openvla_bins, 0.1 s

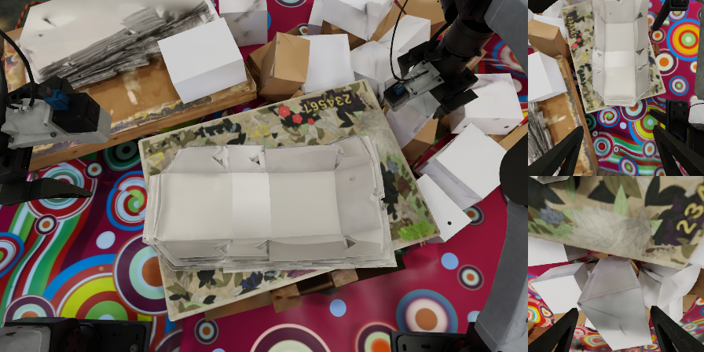R 312 -157 636, 2 35 94, -49 -81 32, 92. L -224 -23 407, 48 26 84, 3 95 -32, 92. Camera 615, -2 -34 -94

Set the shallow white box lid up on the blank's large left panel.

128 129 130 128 128 128 255 128 128 128 128 128 128 255
